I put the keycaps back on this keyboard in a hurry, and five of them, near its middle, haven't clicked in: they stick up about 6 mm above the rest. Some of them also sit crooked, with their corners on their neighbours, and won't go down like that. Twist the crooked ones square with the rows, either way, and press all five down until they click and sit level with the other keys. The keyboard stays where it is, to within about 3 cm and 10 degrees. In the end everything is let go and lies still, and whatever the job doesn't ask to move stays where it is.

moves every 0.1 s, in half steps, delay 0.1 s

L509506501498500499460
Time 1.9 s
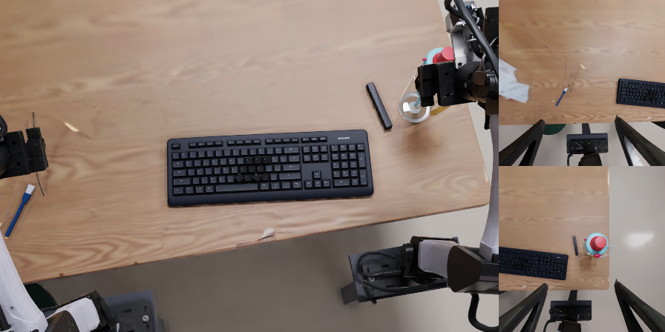C573 R578712357496589546598496517092 L400723323498587549599495514092

L520514503497500501460
L549530504494502501460
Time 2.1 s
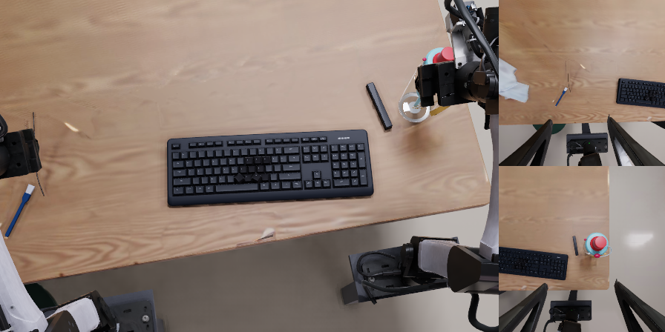C573 R578712357496589546598496517092 L400724323498588548599494514062

L571540507493502500460
L593546506493500500465
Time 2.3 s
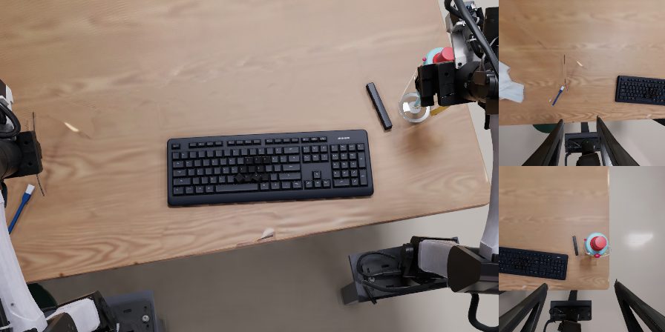C573 R578712357496589546598496517092 L405728324500590544599494511031

L602548507492496502484
L608554508492492502500
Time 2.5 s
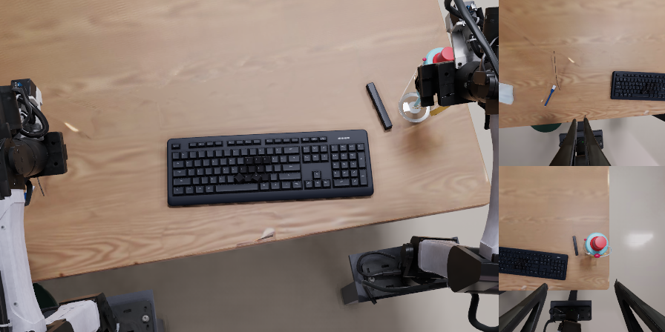C573 R578712357496589546598496517092 L417734325503592539600494506002

L607556510492490502500
L606560511490488501500
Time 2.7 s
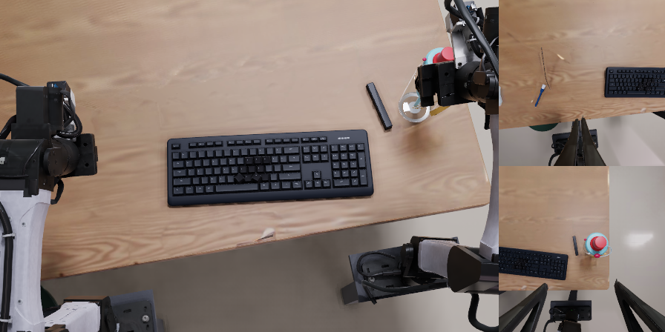C573 R578712357496589546598496517092 L425737325503593537600495504002

L606566514487488502500
L608568515487488502500
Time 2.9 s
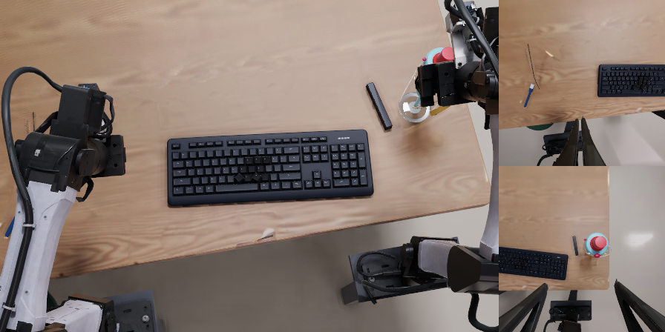C573 R578712357496589546598496517092 L434743326503594534600496504002

L608566515487488502500
L611566515487490502500
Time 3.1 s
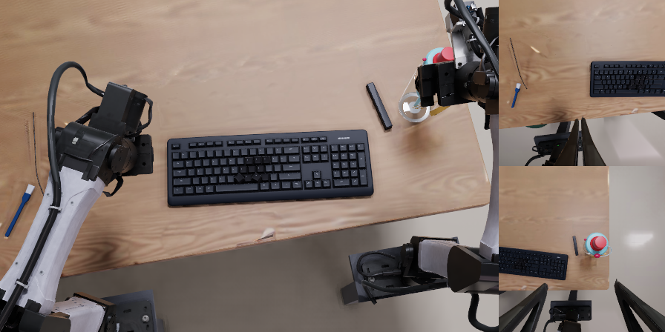C573 R578712357496589546598496517092 L444749327502596529600496504002

L613566516488492500500
L617560521491492499500
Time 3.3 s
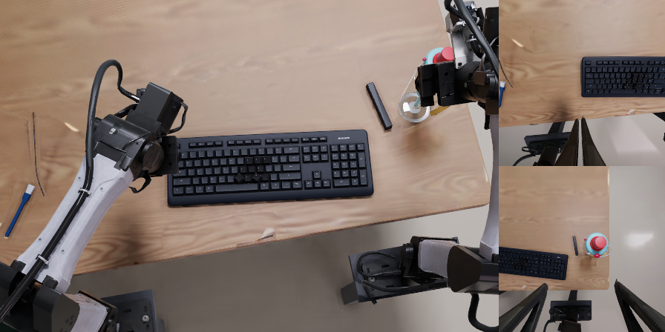C573 R578712357496589546598496517092 L453756326501597523600498504002

L621554525493494496500
L624552528494496494500
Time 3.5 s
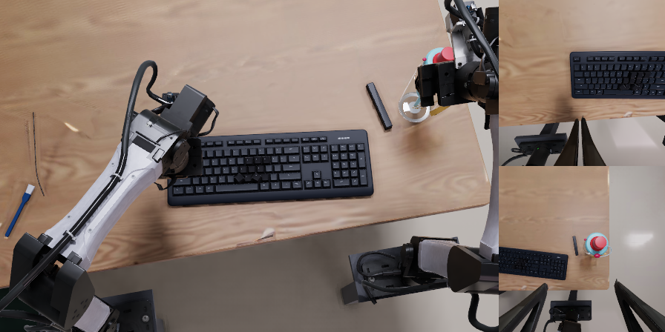C573 R578712357496589546598496517092 L462762327499598518600500504002

L625556523493496493500
L618558519491498492500
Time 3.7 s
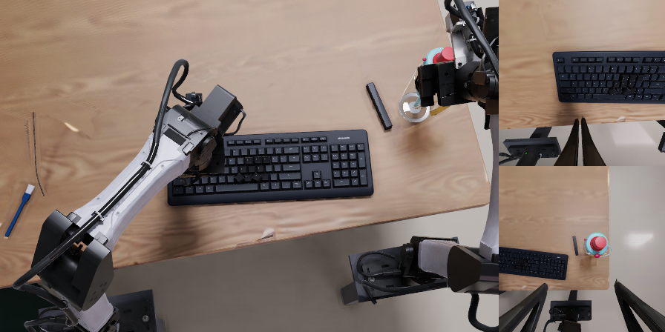C573 R578712357496589546598496517092 L471768329499599515600501504002

L613560516491498492500
L592554515494498491500
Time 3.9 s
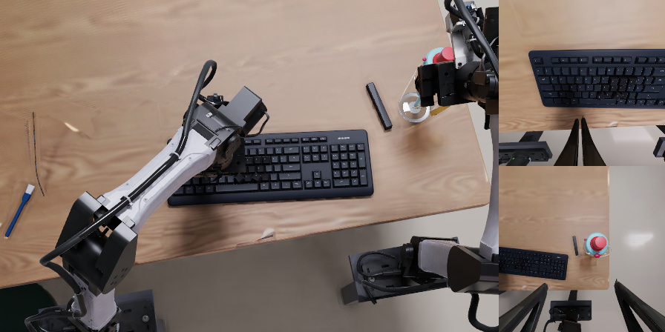C573 R578712357496589546598496517092 L480774329498599511600501503002

L575548511495498492500
L551532508498498492500
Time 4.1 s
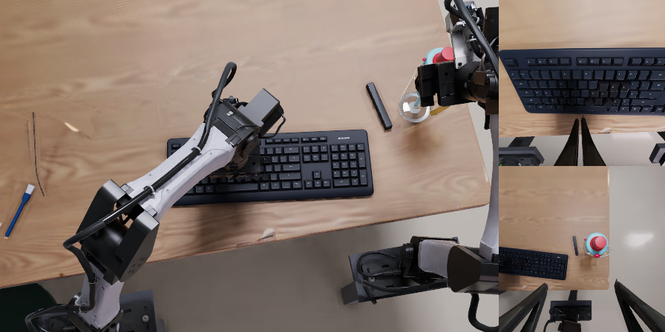C573 R578712357496589546598496517092 L486780330499600508600501503002

L539520510500500493500
L528504508501500494500
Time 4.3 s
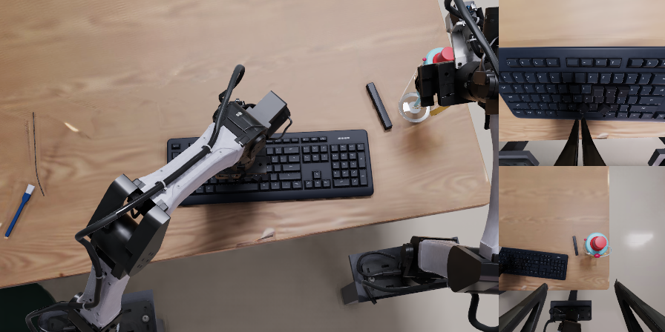C573 R578712357496589546598496517092 L488784330499600506600501504002

L524498508501500494500
L524494508504500493500
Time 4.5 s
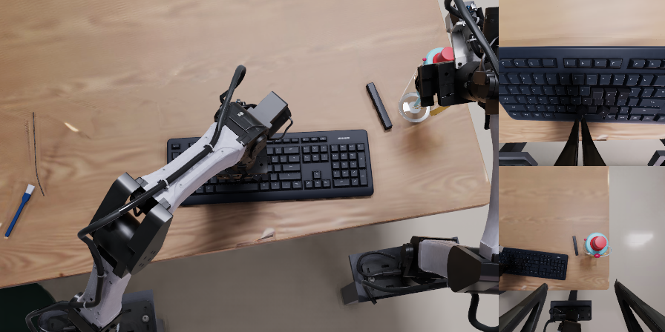C573 R578712357496589546598496517092 L488785330499600506600501504002

L524492508504500493500
L522494506503500495500
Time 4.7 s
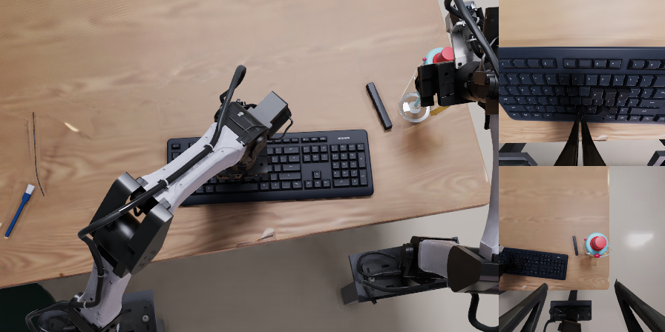C573 R578712357496589546598496517092 L489785330499600506600501504002

L520494505503502495500
L517496506
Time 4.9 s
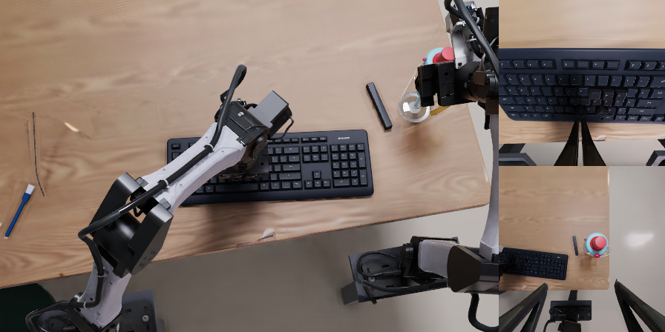C573 R578712357496589546598496517092 L489784331500600507600500505002

L511498502
L506500501
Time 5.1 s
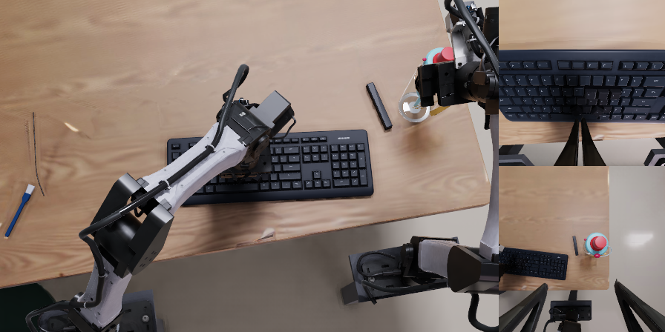C573 R578712357496589546598496517092 L491784331501600508600499504002

hold
hold
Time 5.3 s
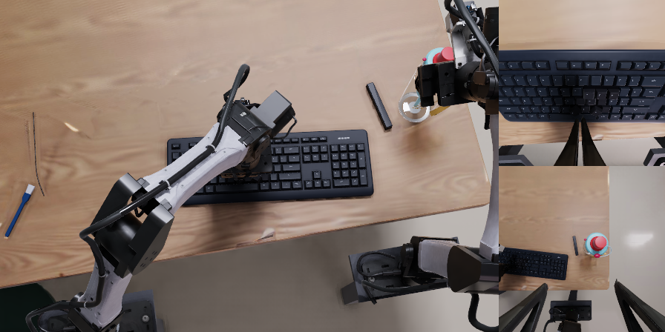C573 R578712357496589546598496517092 L491784331501600508600498504002

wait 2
L501498506
L501498510
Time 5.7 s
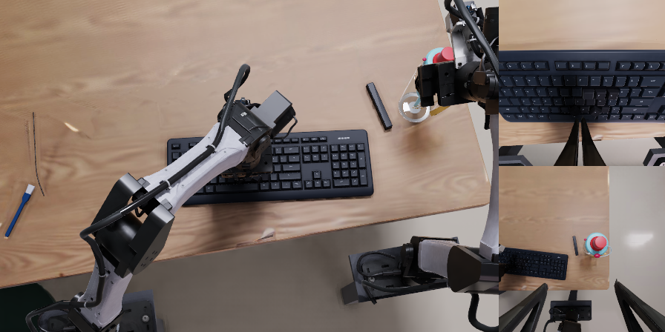C573 R578712357496589546598496517092 L491784331502600508600498504002

L503500518
L500502523
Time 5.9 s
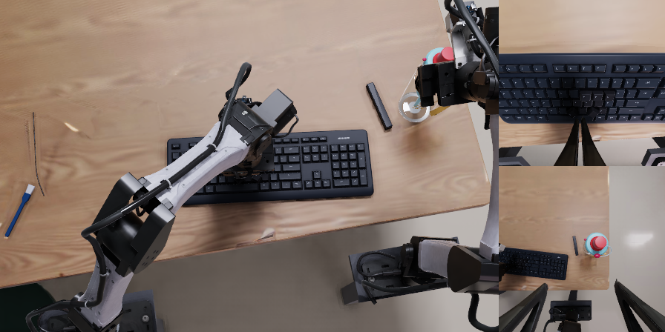C573 R578712357496589546598496517092 L492784333502600509600497504002

L499504528
L498504527
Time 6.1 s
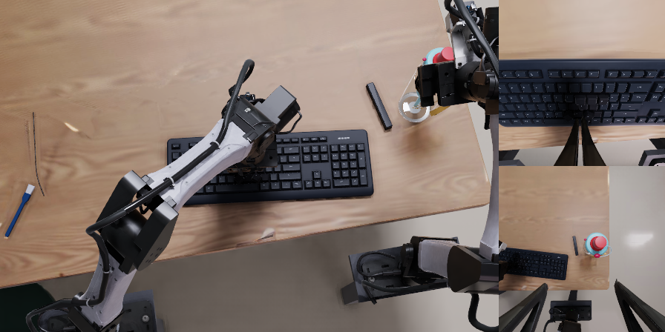C573 R578712357496589546598496517092 L494784334503600509600497504002

L495512523
L489518521
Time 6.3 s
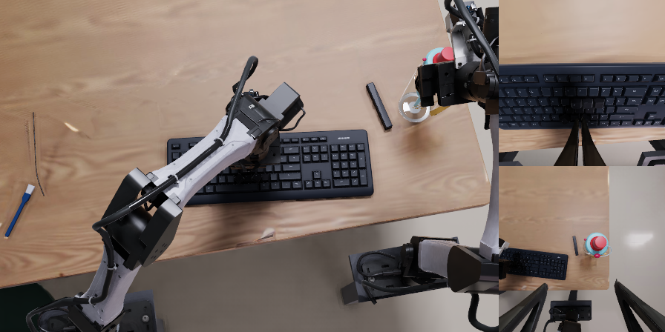C573 R578712357496589546598496517092 L496785336503600509600497503002

L484520514
L484518511
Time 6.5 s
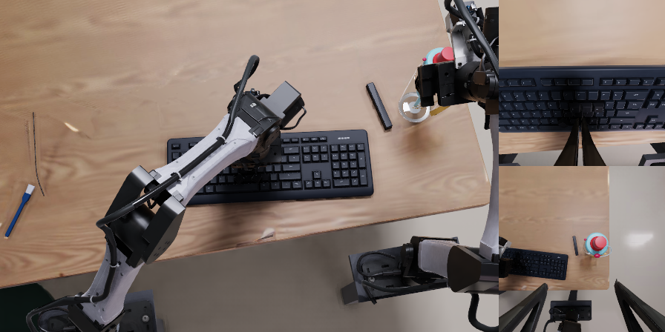C573 R578712357496589546598496517092 L496786337502600508600497503002

L486510510
L484506507
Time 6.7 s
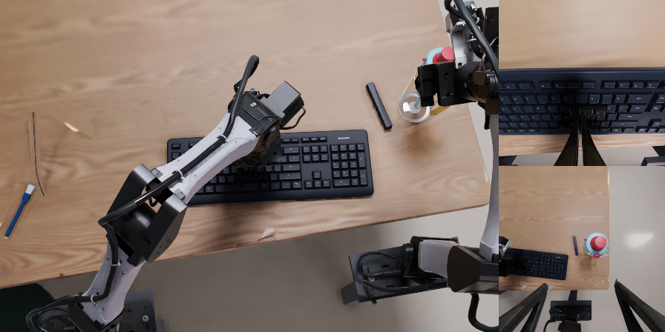C573 R578712357496589546598496517092 L496787337502600508600497503002

L484506507
L484506507
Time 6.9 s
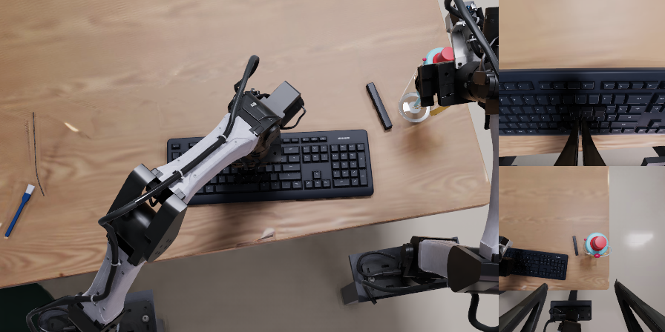C573 R578712357496589546598496517092 L496787337502600508600497503002

L484506507
L484506507
L485506505
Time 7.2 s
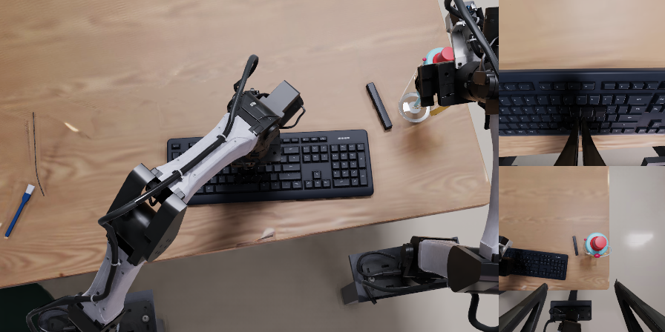C573 R578712357496589546598496517092 L495787338502600508600497503002

L490504501
L495504497
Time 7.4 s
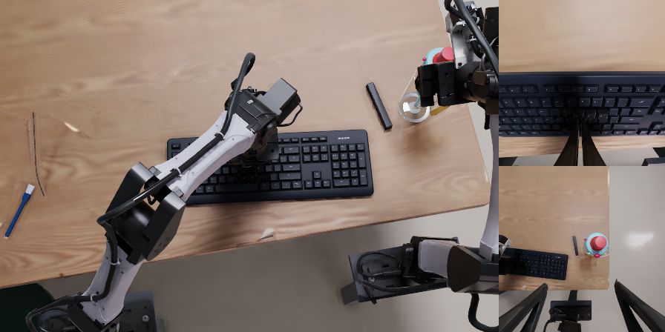C573 R578712357496589546598496517092 L494787338502600508600497503002

L496504495
L496504495
